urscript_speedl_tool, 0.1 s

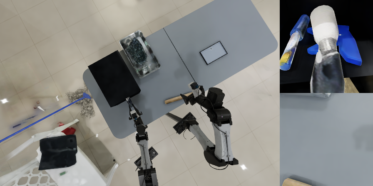R 331 706 51, -36 78 51, 82 1 57, 94. L -54 789 -55, -42 14 90, 91 4 42, 25. Camera 960, 1 100 5, 100 -1 0

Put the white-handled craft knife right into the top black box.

speedl(in_tool([0.000, 0.000, 0.000, 0.00, 0.00, 0.00]), a=5) # right
rq_move(0) # right
speedl(in_tool([0.008, -0.008, 0.122, 0.01, -0.05, -0.02]), a=5) # left
rq_move(255) # left
